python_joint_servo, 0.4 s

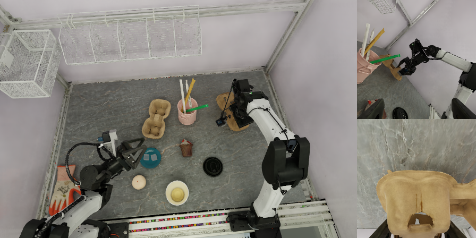R joints 2 114 92 -57 11 -105, 423 -319 86, 18 -18 -97, 95 29 12, 61. L joints -15 77 16 75 43 -58, 282 105 243, 50 -85 17, -63 -23 74, 80. Camera 54 -17 895, 43 -2 -90, -9 -100 -2
right.servo_j([0.037, 1.991, 1.606, -0.997, 0.195, -1.830])
right.gripper.move(0.061)
left.servo_j([-0.264, 1.341, 0.282, 1.316, 0.756, -1.019])
left.gripper.move(0.080)

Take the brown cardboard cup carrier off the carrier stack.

right.servo_j([0.041, 2.045, 1.548, -0.994, 0.216, -1.841])
right.gripper.move(0.058)
